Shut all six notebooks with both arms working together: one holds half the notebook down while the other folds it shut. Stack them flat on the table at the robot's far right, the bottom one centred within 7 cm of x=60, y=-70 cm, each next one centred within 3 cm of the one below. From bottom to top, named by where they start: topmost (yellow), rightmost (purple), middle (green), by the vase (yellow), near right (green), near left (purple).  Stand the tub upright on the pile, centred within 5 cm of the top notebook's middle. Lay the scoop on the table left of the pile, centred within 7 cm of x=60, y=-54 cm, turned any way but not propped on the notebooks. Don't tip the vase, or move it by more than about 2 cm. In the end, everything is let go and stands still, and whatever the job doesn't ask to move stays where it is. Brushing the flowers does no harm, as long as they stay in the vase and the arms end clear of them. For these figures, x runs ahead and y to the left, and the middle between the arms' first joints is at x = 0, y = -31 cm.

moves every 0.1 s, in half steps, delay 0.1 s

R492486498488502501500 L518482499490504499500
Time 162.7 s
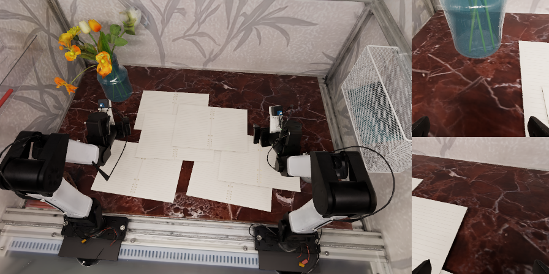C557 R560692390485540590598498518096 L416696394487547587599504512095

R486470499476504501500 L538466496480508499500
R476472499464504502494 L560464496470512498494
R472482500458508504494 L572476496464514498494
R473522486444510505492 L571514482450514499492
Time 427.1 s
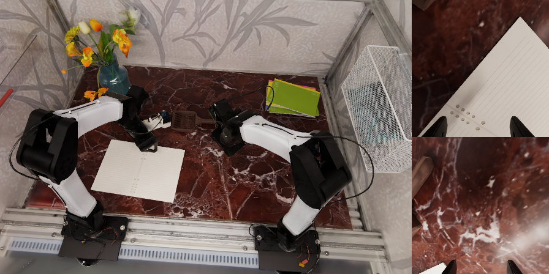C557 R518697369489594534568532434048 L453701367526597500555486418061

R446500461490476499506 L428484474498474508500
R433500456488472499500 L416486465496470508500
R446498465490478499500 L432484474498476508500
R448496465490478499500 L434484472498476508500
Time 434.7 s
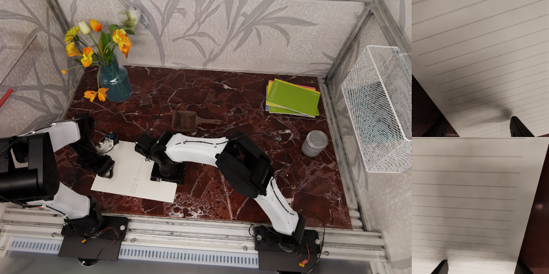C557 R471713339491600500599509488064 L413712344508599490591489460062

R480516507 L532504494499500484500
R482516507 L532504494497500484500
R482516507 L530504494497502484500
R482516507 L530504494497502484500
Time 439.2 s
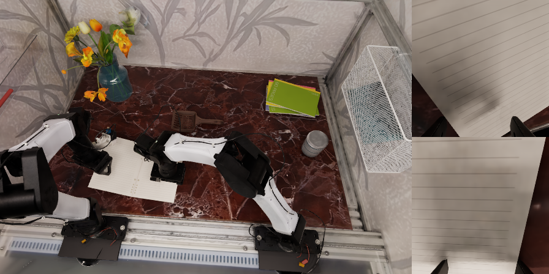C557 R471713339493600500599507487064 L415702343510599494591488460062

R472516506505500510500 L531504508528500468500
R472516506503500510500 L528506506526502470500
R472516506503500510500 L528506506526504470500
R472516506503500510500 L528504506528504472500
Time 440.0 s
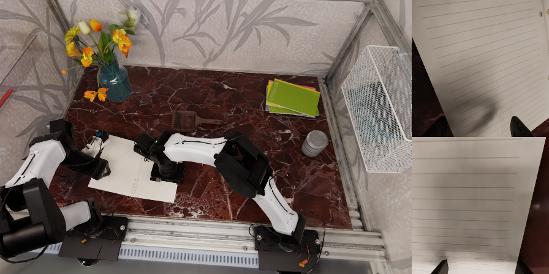C557 R471713339493600500599507487064 L415701343522595520591487461062

R472516506503500510500 L524502505529504474500
R472516506503500510500 L524502505529506476500
R472516506503500510500 L524502503529506476500
R472516506505500510500 L524502503529506476500
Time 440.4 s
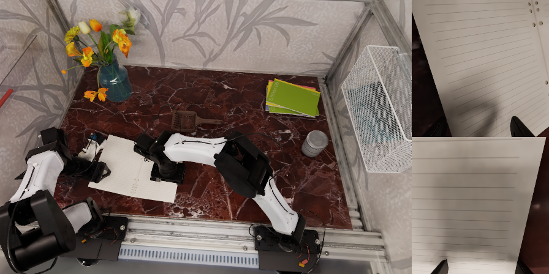C557 R471713339493600500599507487064 L415702343527591532591486461062

R472516506505500510500 L526506494515494481500
R472518506505500510500 L529510486501484484500
R472516506503500510500 L529508488495476486500
R472516506503500510500 L529510490489470487500
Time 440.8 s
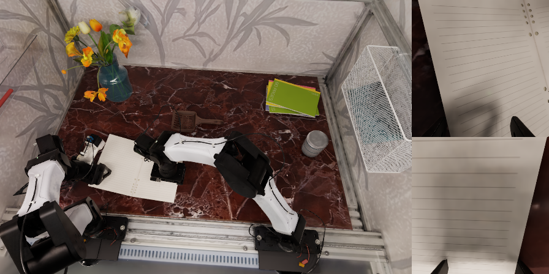C557 R471713339493600501599507487064 L416701344528586543592488464062

R470516506503500510500 L525516488485466487500
R468516506503500512500 L519522485483462489500
R466516508505500512500 L515524483481458489500
R464516508503500514500 L515524483481458489500
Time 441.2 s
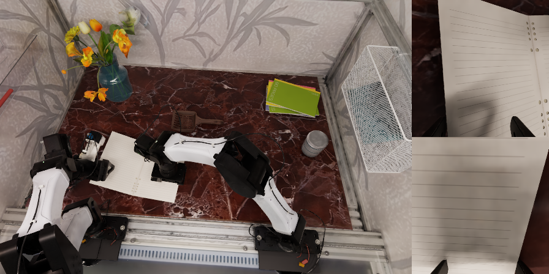C557 R472714339495600501599505487064 L418698346523584549596488476062

R464516506503500514500 L515522481481468489500
R464516506503500514500 L515518477483476489500
R464516506503500514500 L518506473483484487500
R464516506503500514500 L524496471481490485500
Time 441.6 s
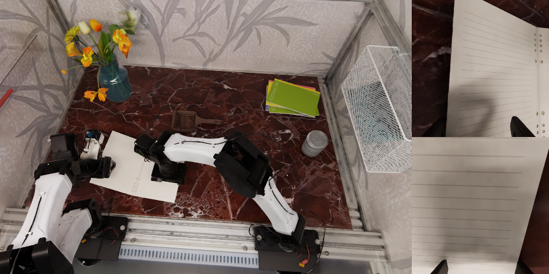C557 R472714339495600501599505487064 L419697347517584551598487488062

R464516508503500514500 L530484468481492481500
R464516506503500514500 L534478466479492479500
R466514506503500514500 L536474466481492479500
R468514506503500514500 L536472470483492481500
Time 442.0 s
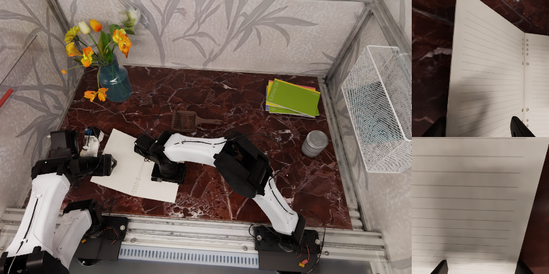C557 R472714339495600501599505487064 L423692345521585548598482489062

R468514506503500514500 L526470492493494480495
R468514506503500514500 L510454531513492483495
R474510506503500514500 L493460545517494485493
R482506505503500514500 L481470545515494485495
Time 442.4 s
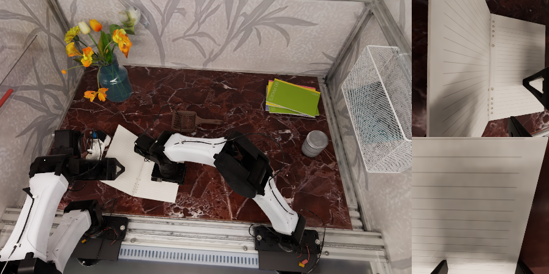C557 R472714339495600501599505486064 L432689339538584538592464488057

R490502503503500514500 L473478544513498487493
R496498502503500514500 L472480540515504489500
R508492506503500514500 L468486538516504491488
R518488505501500514500 L464490536518504493490
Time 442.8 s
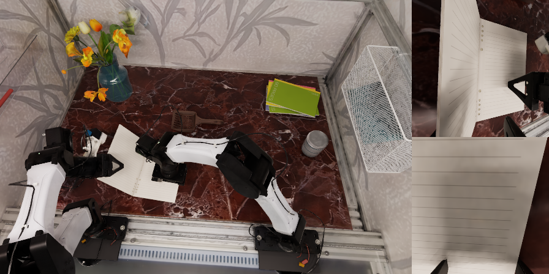C557 R472713339492600502599509487064 L432688340551578537585449491048

R524486505501498514500 L460496534516502497494
R524484505501498510500 L462498532516502503500
R528484504501498514500 L466496530517502509500
R530482502503500520500 L468496528517502515500
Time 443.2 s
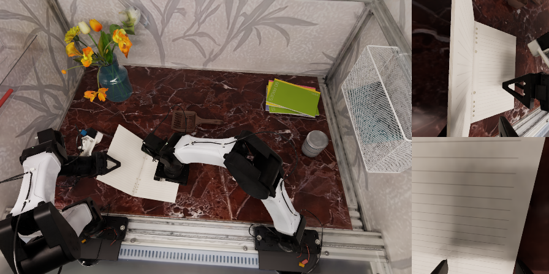C557 R473712339483598502598518487064 L431688342560572536578438492040

R532482502504500526500 L466498528517500519500
R526480500504500534500 L464500528515498519500
R514478501506500540500 L463502526513496519500
R506478502507498546500 L467502522509496517500
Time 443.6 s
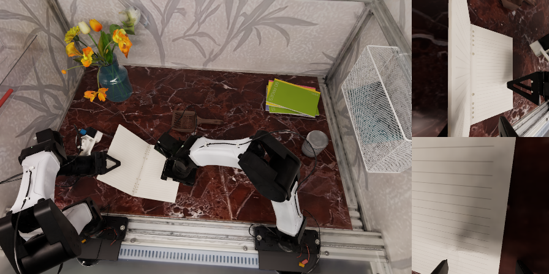C557 R476711339469595504594532487064 L430687342561570537578438488040

R500476502507498548500 L475506517507498516500
R496480504506498534500 L481508511503498512500
R494484502503498520500 L486508505500498508500
R496488502503498510500 L492506500
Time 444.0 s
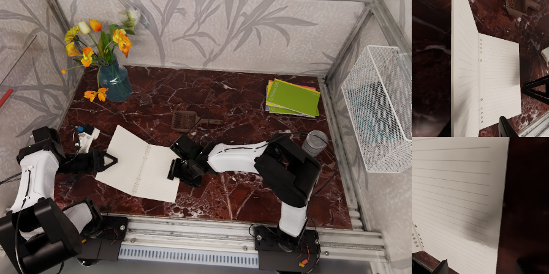C557 R477709339451587506586549487064 L427687345557572541581443487040

R500488502502498506500
R502490502
R502490500
R502490500 L504500498
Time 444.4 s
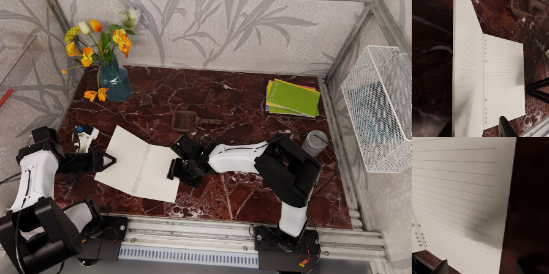C557 R477709339449586506585551488064 L426687345555573541583445487040

R502490500
R502490500
R502492502
R502492502
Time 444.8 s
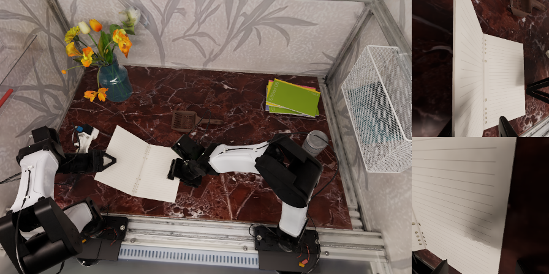C557 R477709339449586507585552488064 L426687345555573541583445487040

R500492502
R498492500
R498494500
hold
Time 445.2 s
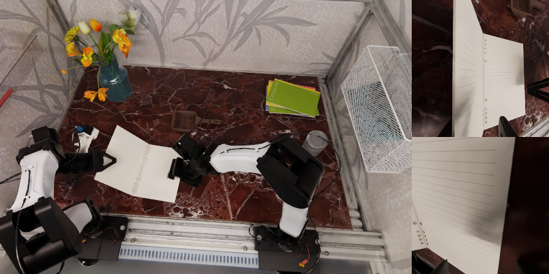C557 R477708339449585507585552488064 L426687345555573541583445487040

hold
hold
R496498502 L504500506498500498490
R494500504 L507498516498500496490
R494500504 L505498516500500496476
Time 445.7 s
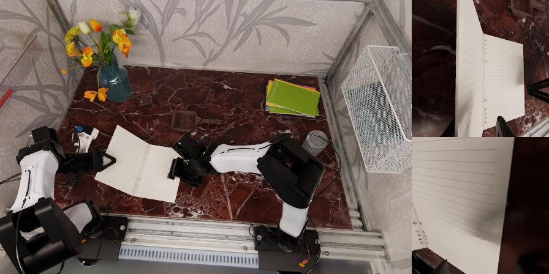C557 R478708339449586507585552488064 L427687345555573541582445488033

R492500506 L501496514502500498481
R490500509 L499494512504500500478
R491500511 L499494510504500500487
R490500509 L499484518496500500500
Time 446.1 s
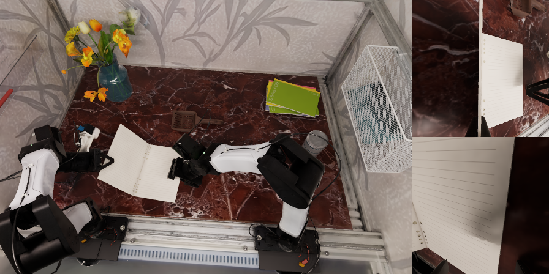C557 R477708339449585507585552488064 L427688346556573540582443489002

R492502508 L499474524488500503500
R494504506 L500468530482500505500
R494504506 L500468528478498505499
R494506504 L499482514482496503498
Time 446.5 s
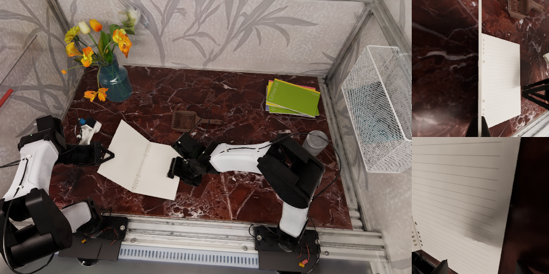C557 R477707340448585507584553489064 L428684350556575535582444490002

R498510502 L498494504486494501498
R490512501 L498502496492496500498
R482508503 L498500496
R474502504
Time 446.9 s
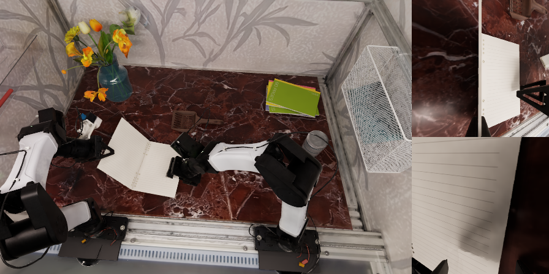C557 R476708340448585507585552488064 L428682351555577532582443494002

R474500504
R476496499
R476494495
R480478493 L498504498504500500498
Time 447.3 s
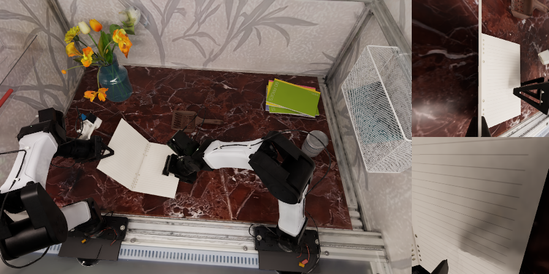C557 R472708342448585507584553489064 L428683351555578531583444495002

R480462495 L500510494510500499498
R476442495500502504500 L501516488516500497498
R470430496500502508500 L503522482520502495498
R476442493502500508500 L505516488518502493498
